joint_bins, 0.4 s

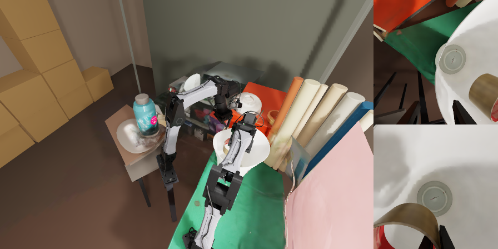R joints 41 112 113 -65 0 -2, 352 81 203, 31 29 -91, 68 -74 0, 9. L joints 8 102 110 -88 17 6, 354 234 238, 20 -25 -95, -1 -97 26, 44. Camera -91 -337 888, 26 68 -69, 93 -36 0

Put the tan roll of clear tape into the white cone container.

128 144 84 174 129 128 0 128 128 128 128 128 128 125
